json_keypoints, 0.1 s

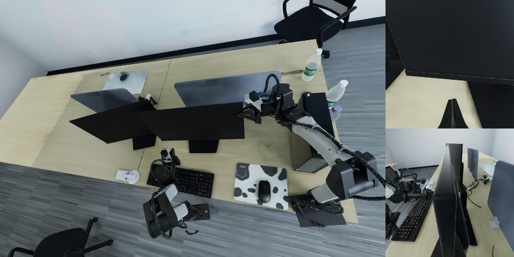R 379 -55 330, 17 98 -14, 98 -19 -10, 9. L 349 364 128, 98 -8 -19, -8 -100 1, 0. Camera -5 0 973, 48 23 -85, -8 -95 -30
{"right": {"points": [358.4, -172.3, 346.4, 364.9, -52.5, 331.4, 393.4, -58.0, 328.5]}, "left": {"points": [231.5, 373.0, 151.0, 348.2, 354.0, 128.5, 349.7, 373.9, 128.3]}}

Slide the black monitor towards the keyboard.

{"right": {"points": [357.5, -176.0, 377.5, 369.0, -56.8, 364.4, 388.6, -60.5, 363.2]}}
